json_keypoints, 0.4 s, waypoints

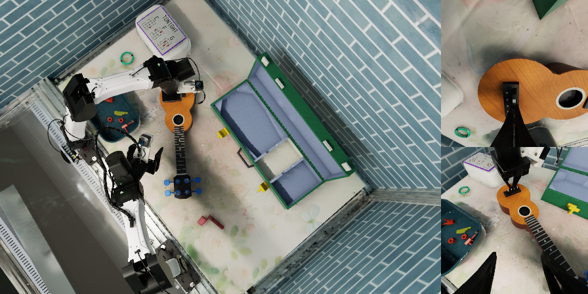R 213 80 149, 67 38 -64, 49 -87 0, 66. L 401 198 82, 6 -4 -100, -58 -82 0, 3. Camera 307 -181 1269, 8 10 -99, 77 -64 0
{"right": {"points": [132.8, 35.4, 226.4, 192.1, 117.8, 149.4, 233.9, 43.2, 149.3]}, "left": {"points": [393.7, 202.8, 201.9, 394.3, 188.6, 82.2, 407.6, 207.4, 82.2]}}

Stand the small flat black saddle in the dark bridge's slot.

{"right": {"points": [132.8, 35.4, 226.4, 192.0, 117.8, 149.4, 234.1, 43.1, 149.4]}, "left": {"points": [393.7, 202.8, 196.7, 395.1, 189.9, 77.0, 406.7, 206.2, 77.0]}}
